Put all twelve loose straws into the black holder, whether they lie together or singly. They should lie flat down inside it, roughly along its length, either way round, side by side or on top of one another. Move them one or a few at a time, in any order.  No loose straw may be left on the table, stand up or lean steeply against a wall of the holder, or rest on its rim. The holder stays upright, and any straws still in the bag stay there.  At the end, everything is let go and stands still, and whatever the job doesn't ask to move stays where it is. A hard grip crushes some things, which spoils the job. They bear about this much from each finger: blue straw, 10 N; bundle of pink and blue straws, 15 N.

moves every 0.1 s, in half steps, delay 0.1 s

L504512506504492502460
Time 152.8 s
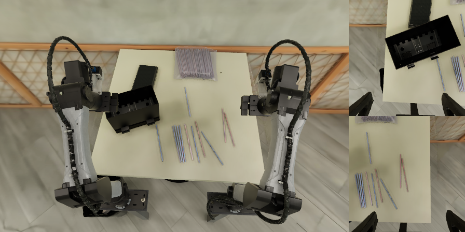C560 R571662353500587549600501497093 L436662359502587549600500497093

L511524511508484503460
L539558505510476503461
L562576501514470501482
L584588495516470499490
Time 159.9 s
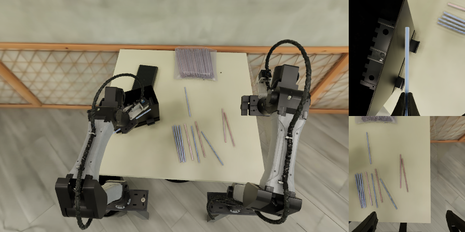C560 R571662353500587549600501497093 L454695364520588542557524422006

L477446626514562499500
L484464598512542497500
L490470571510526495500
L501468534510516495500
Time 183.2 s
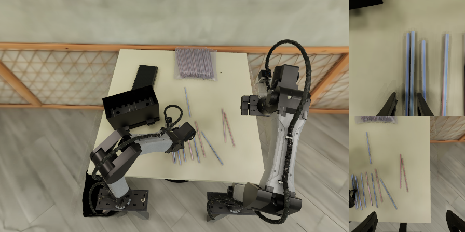C560 R571662353501587549600501497093 L494736353492589545599501517029

L491520491
L491520491
L491520491
L491518491
L493512493
L498506496
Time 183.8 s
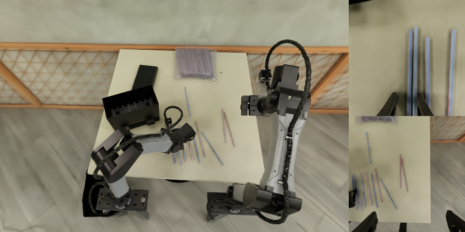C560 R571662353501587549600501497093 L493737353491589544599502517029

L498506496
L498506494
L498506494498500500482
L498506496498500500482
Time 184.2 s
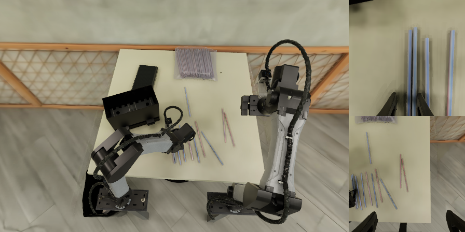C560 R571662353501587549600501497093 L493738353492589544599501517025

L496506494498500502490
L495506492
L495506492
L496506494
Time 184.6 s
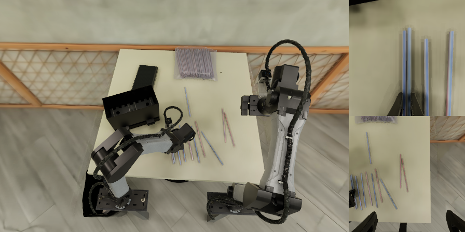C560 R571662353501587549600501497093 L493738353492589545599501517012

L506480505503494494500
L517456515509486485500
L503420512511494487500
L493382509511504489500
L484356505514540495500
L478352504512572505500
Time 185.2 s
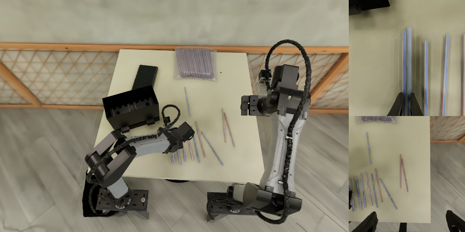C560 R571662353501587549600501497093 L493730352494588546599498516012

L466368497507602517500
L463382487502624528500
L462388481499640532500
L464382479500654528500
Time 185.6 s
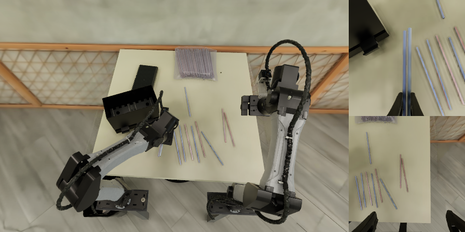C560 R571662353501587549600501497093 L486712353510588547597502474012

L456374500508644521500
L443372515515634517500
L430382548523616514500
L424400573527604512500
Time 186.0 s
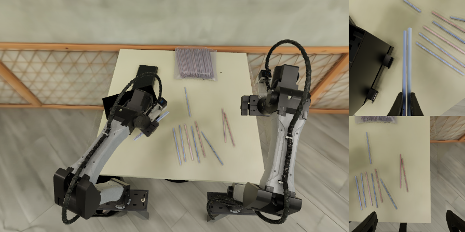C560 R571662353501587549600501497093 L474694358525589538566512426012

L420442593523582510500
L419466607521564508500
L429486604518546504500
L438494600518532500500
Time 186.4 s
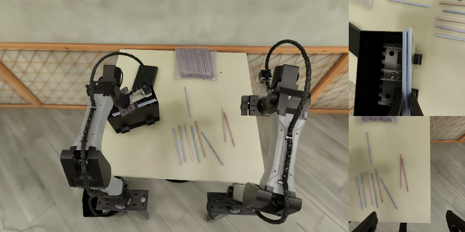C560 R571662353501587549600501497093 L457688375531589533539520410012

L460490574514520497500
L474482554512512495500
L493472533514508495500
L503466516512506495500
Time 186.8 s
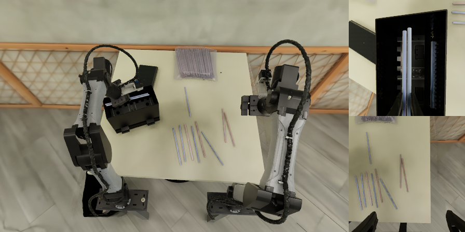C560 R571662353501587549600501497093 L449693387532589532532521408012

L507466509511504493500
L507466509509504493500
L507466509509502493500
L505466508509502493500
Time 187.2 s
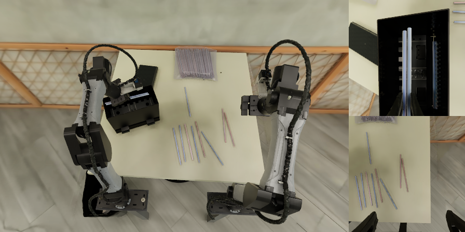C560 R571662353501587549600501497093 L449692387533589532530522407012

L504474506508502495500
L502482502506500496500
L502488500
L502490500
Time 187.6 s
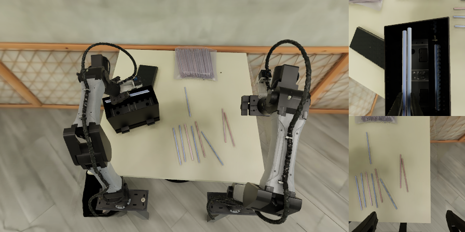C560 R571662353501587549600501497093 L449690388536587534530524408012

L500492500
L500492500
L500492500
L500492500
L498494500
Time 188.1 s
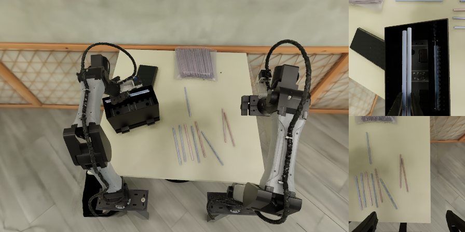C560 R571662353501587549600501497093 L449689388536587535530524408012

hold
hold
hold
hold
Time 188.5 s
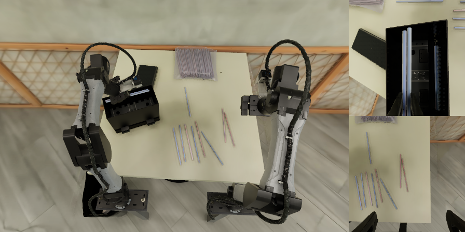C560 R571662353501587549600501497093 L449688388536586535530525408012

L500524502494500499500
L500546504488500495500
L500582504477500492500
L500620502467500489500
L502636498463500489500
L503628492463500489500
L505596492473502492500
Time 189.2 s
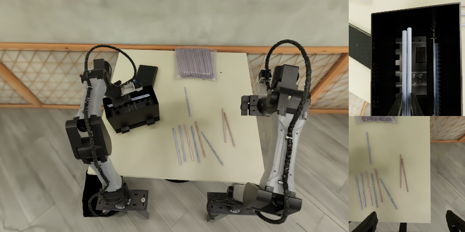C560 R571662353501587549600501497093 L449701389539588525532513406012

L505576492477502492500
L505570488479502492500
L505570486477502492500
L505560484481502494512
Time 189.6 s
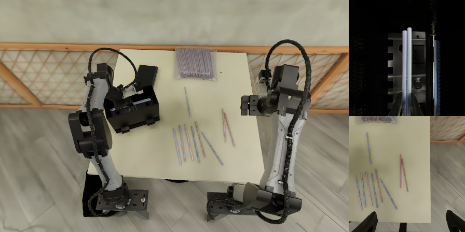C560 R571662353501587549600501497093 L449709389541589519532505405012

L507548483484502495512
L507538483488502497507
L507534485488502497500
L507534485488502497500
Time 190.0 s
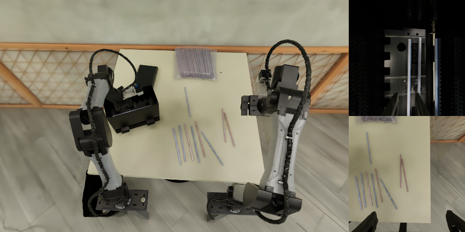C560 R571662353501587549600501497093 L449711389542589517532503405023

L507534483488502497500
L505532486488502497500
L505522490492502499500
L504510496
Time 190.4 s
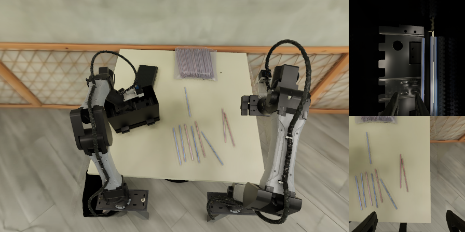C560 R571662353501587549600501497093 L449715388543589514532499405023

L504500496
hold
hold
L500482498504500502500
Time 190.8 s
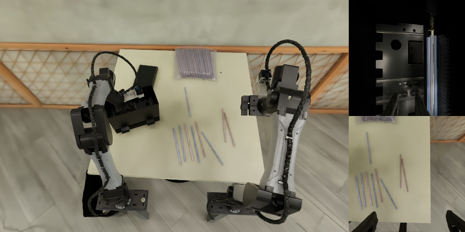C560 R571662353501587549600501497093 L449716388543589513532498405023

L498468498506500503500
L498448500512500505500
L496426500519500506500
L494386502531498511500
L492354505540494517500
L492332505542480519500
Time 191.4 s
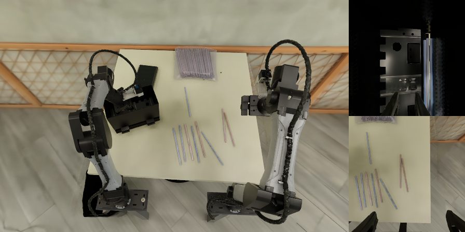C560 R571662353501587549600501497093 L449708387542589518532505405023

L492324505540464521500
L520356480525430512536
L547390458510400501536
L575446439503386492520
